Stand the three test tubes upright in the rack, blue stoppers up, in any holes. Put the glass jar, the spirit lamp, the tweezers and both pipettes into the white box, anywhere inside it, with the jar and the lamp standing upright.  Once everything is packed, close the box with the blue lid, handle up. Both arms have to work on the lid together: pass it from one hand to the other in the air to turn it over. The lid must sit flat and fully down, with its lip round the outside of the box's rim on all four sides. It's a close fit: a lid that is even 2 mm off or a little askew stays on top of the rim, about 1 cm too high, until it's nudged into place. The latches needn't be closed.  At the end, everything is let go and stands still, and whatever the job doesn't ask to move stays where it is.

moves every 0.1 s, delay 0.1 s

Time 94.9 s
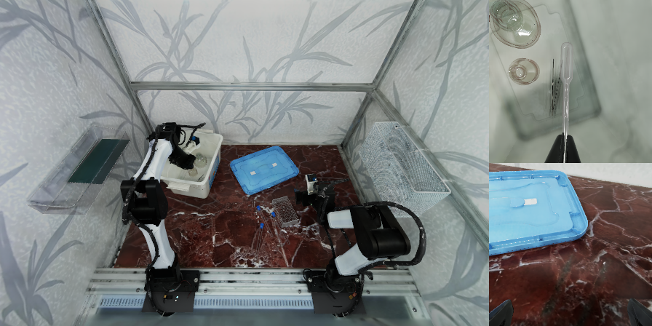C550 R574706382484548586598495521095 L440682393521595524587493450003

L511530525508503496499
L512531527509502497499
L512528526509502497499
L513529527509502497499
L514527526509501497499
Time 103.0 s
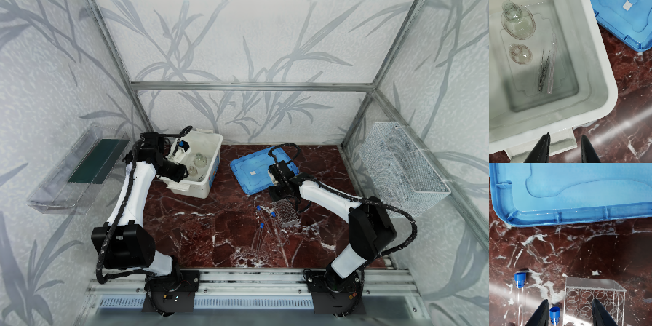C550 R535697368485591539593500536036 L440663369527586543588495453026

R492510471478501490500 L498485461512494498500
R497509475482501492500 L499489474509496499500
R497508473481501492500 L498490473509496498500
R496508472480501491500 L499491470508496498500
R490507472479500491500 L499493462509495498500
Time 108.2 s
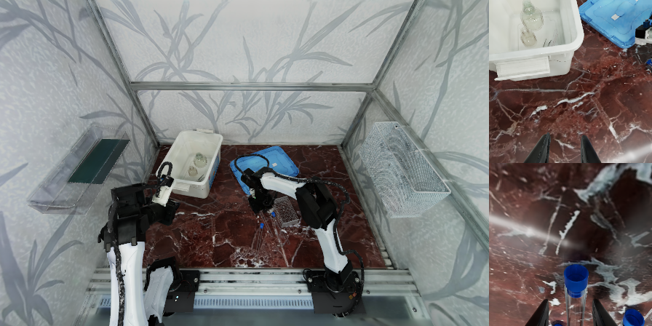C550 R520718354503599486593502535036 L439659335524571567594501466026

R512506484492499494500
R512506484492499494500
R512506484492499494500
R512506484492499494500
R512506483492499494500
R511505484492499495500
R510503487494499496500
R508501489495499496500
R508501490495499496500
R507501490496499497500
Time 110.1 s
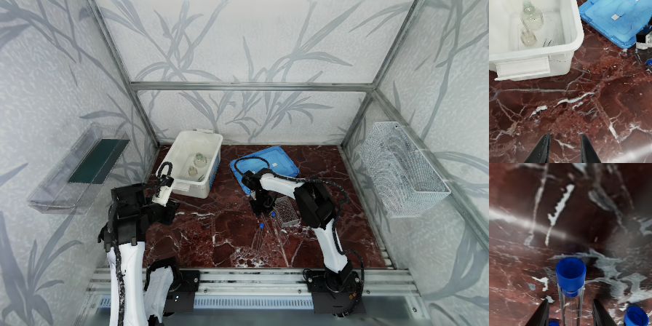C550 R522719351507598481593501536036 L439659335524571567594501466026

R502500497
R501500497
R501500497
R501500498
R501500498
R501501498
R501500498
R501500498
R501500498
R501500498
R501500498
R501500498
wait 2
R500500499500500500495
R501500499500500499495
R500500499500500500494
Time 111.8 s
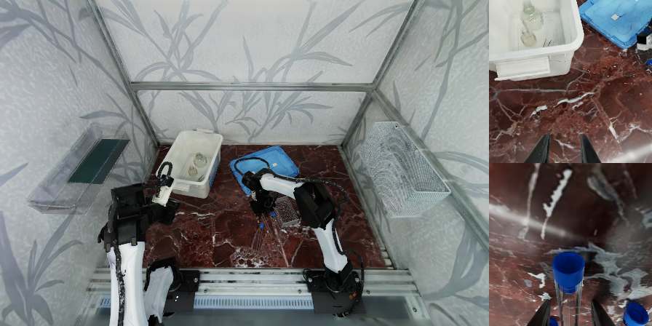C550 R523720350508598480593500536033 L439659335524571567594501466026

R499500500500500500494
R499500500500500500494
R498500500500500501494
R498500501500500501494
R498500501500500501494
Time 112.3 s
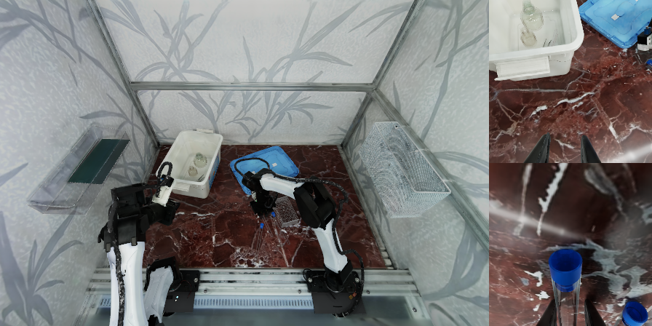C550 R524720349509597479593500536022 L439659335524571567594501466026

R498500501501500501494
R498500502501500501494
R497500502501500501494
R497500502501500501494
R497500502501500501495
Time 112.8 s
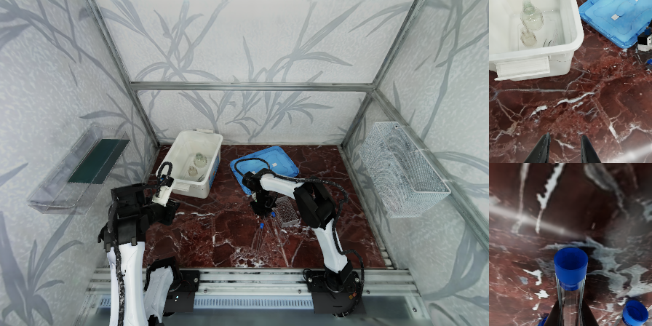C550 R524720349509597479593500536014 L439659335524571567594501466026

R497500502501500501495
R497500502501500501507
R497500502
R497500502
R497500502
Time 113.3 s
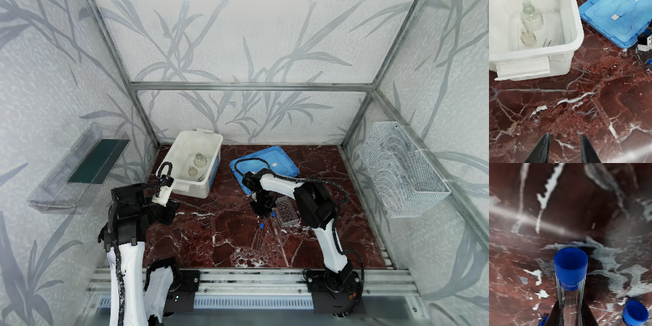C550 R524720349509597479593500536014 L439659335524571567594501466026

R497500502
R497500502
R497500502
R498500502
R498500502
R498500502
R499500502
R499500502
R499500502
R498484505503500502500
R497469508505500503500
R499458511511501504500
R504449512515502504500
R511447511520504504500
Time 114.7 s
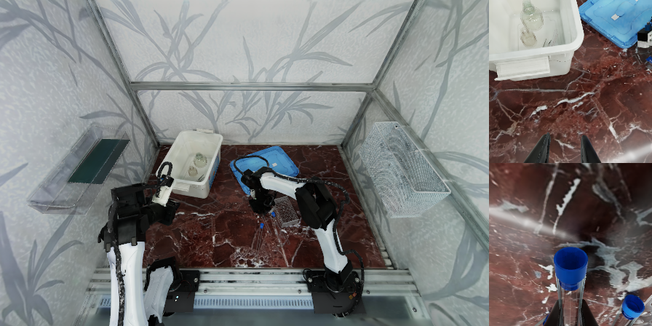C550 R521715351505598483593501537014 L439659335524571567594501466026

R517452511523505503500
R520460512525507503500
R519464516527508503500
R518464520529508504500
R517462522531508504500
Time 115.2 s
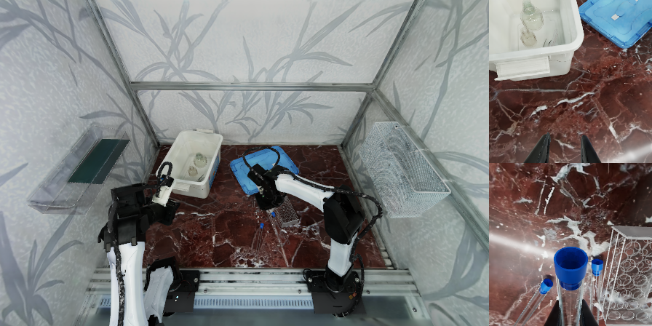C550 R527700352499600507594498533014 L439659335524571567594501466026

R516461523532509505500
R516461524533509505500
R516463525533510506500
R516464526533510506500
R511471523526509505500
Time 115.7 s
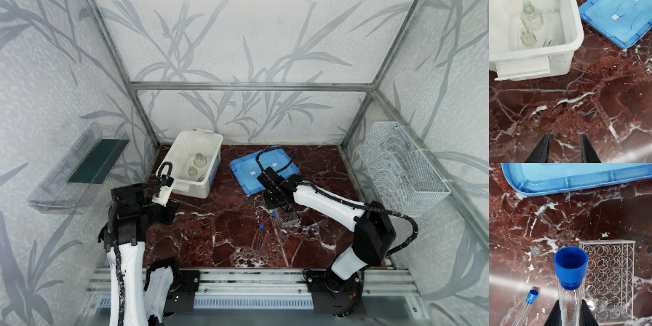C550 R533690355496592538596493526014 L439659335524571567594501466026

R506476521519507504500
R502481518513505503500
R503486514510505502500
R504487511508504502500
R504488510507504502500
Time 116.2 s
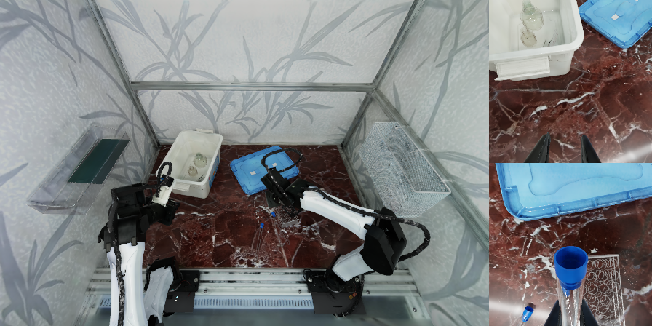C550 R534687358495586550597493523014 L439659335524571567594501466026

R504488509507504502500
R504488509507504502500
R504488509507504502500
R504488509507504502500
R504488509507504501500
R504489508506504501500
R503491506505503501500
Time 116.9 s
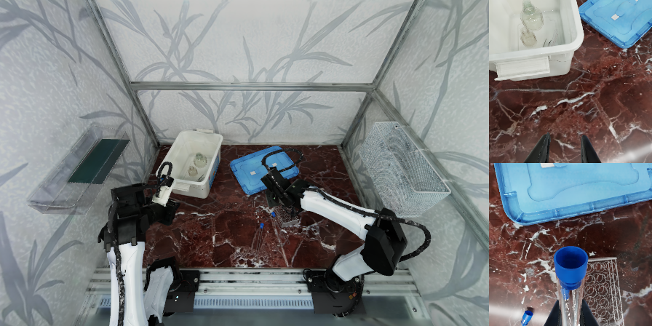C550 R534686359495585552597492521014 L439659335524571567594501466026

R503493505503502501500
R502494504503502501500
R502494504503502501500
R502494503503502501500
R502494503503502501500
R502494503503501501500
R502494503503501501500
R502494503502501501500
R502494503
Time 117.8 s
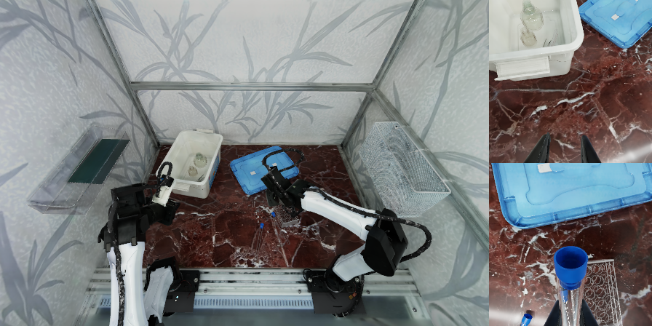C550 R534685359496584554598492520014 L439659335524571567594501466026

R502494503
R502494503
R502494503
R501494503
R500495502
R500497502
R500497502
R500497502
R500497502
R500497502
R500497502
R500497502
R500497502
R500498502
R499498502
R499498501
R499498501
R504493504509502502500
R509488508516504504500
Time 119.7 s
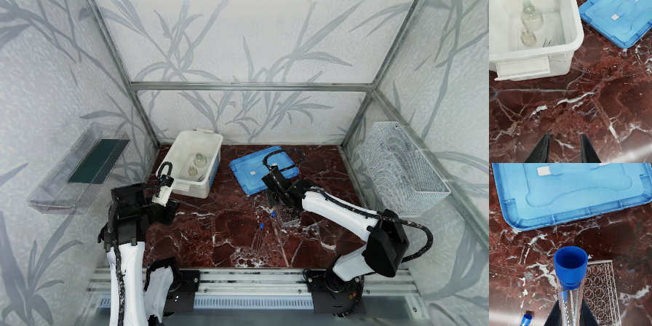C550 R534684360496583555598492519014 L439659335524571567594501466026

R513488509522505505500
R514489512525506505500
R512491515527506505500
R510490516528506505500
R508487517528505506500
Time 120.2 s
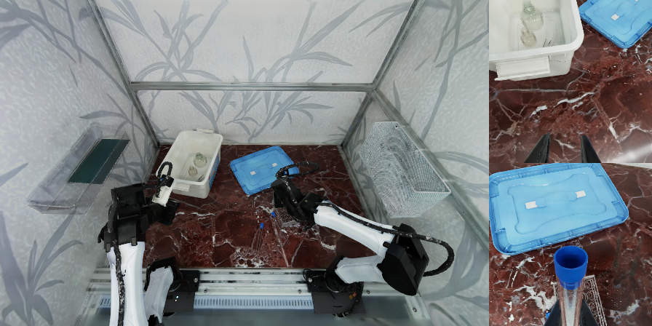C550 R542682362496566575599493511014 L439659335524571567594501466026

R508483517529505506500
R507482516529505507500
R508482515528505507500
R504483512521504506500
R503484511519503506500
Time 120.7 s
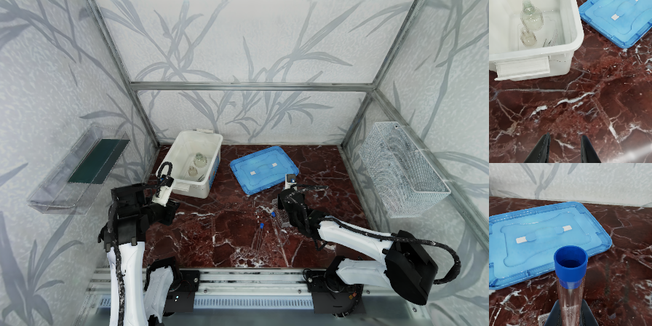C550 R546681365499541591600495504014 L439659335524571567594501466026

R503487510518503505500
R503496507513502503500
R502502505508502502500
R500503504505501502500
R500507503503500501500
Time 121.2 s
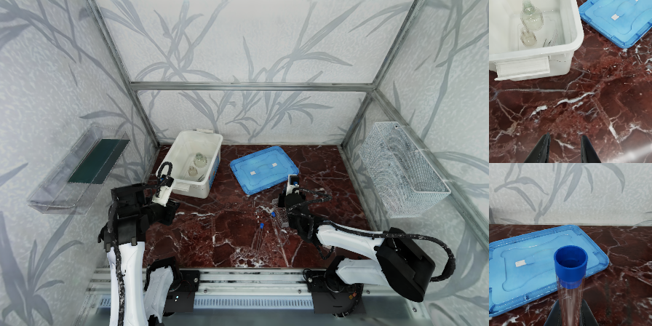C550 R547677368500525597600499500014 L439659335524571567594501466026

R500513502
R500512501
R500509501
R500507501
R500507501
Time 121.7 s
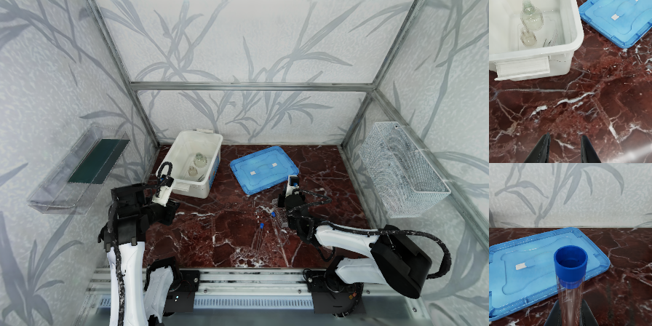C550 R547678368500523597600500500014 L439659335524571567594501466026

R501508501
R501509500
R501509500
R500509500
R500509500
R500509500
R500509500
R500508500
R500509500
R500513500
R500518500
R500522500
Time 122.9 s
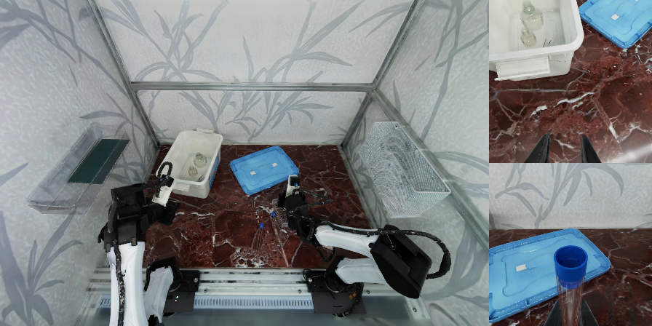C550 R547678368500522597600501500014 L439659335524571567594501466026

R500523501
R500519501
R500517501
R500517500
R500518500
